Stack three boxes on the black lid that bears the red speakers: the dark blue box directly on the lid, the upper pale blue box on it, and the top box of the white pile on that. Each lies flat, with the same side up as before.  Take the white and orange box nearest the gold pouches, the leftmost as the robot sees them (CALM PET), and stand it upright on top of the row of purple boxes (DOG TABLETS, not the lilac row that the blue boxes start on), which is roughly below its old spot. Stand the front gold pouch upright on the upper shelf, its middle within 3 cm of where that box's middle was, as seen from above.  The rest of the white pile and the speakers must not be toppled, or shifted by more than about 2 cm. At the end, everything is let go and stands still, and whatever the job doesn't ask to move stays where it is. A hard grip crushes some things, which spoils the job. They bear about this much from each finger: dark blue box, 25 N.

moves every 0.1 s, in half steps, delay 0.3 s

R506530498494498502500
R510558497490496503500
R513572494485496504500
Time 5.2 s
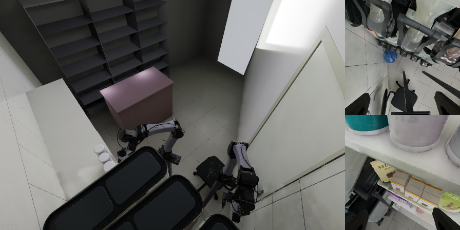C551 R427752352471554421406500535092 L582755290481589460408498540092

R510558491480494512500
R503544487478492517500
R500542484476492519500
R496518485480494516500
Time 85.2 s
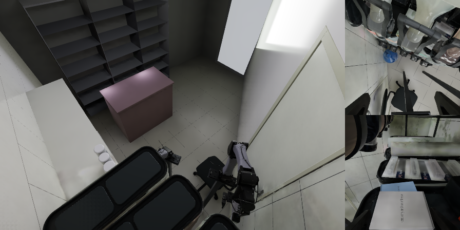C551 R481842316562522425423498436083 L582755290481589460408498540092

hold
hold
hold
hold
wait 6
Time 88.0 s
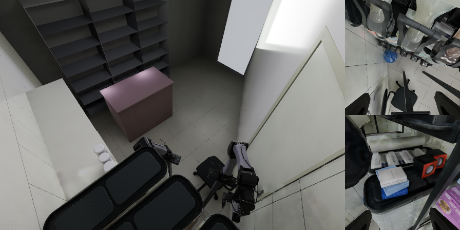C551 R465832339528529409405499470083 L582755290481589460408498540092

R440464506517556485495
R441468506514558484494
R440470506512560482495
R438468502508560485494
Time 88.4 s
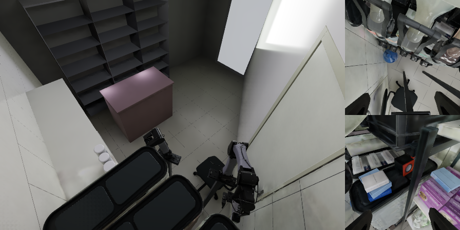C551 R457822341505536407400497493080 L582755290481589460408498540092

R436468501506560486494
R431464498503562489494
R426456494500562492495
R423450492497562497495
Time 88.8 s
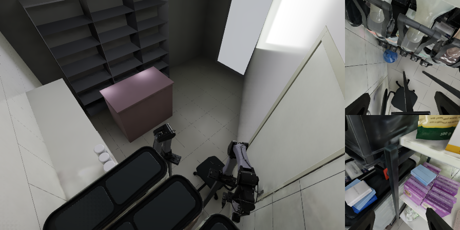C551 R448815341482540410402498519072 L582755290481589460408498540092

R421444491494562500500
R425444492492560502500
R429444492492560502500
R435448489493558504500
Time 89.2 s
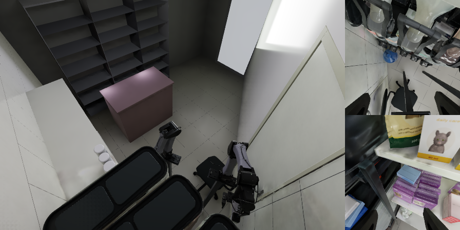C551 R442810340462542418409500542065 L582755290481589460408498540092

R438450486493558506500
R443452482493556506500
R445454482491556507500
R447452479490556509500
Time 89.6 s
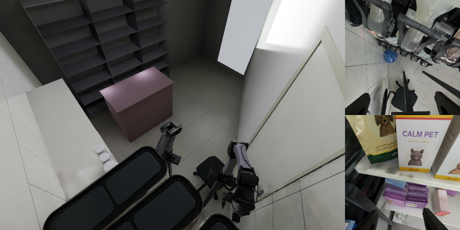C551 R437805338445543429421500561065 L582755290481589460408498540092

R447446475487556512500
R456454483486544510500
R463462494488534508500
R470474504489524505500
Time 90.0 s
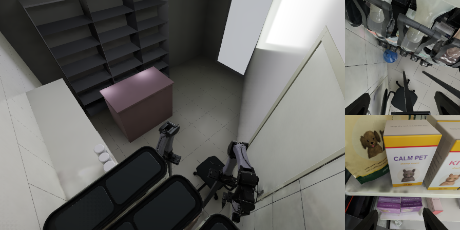C551 R433802334432542440433498574065 L582755290481589460408498540092

R477478498491516505500
R481478491489512505500
R482476488489510505500
R487478489491506505500
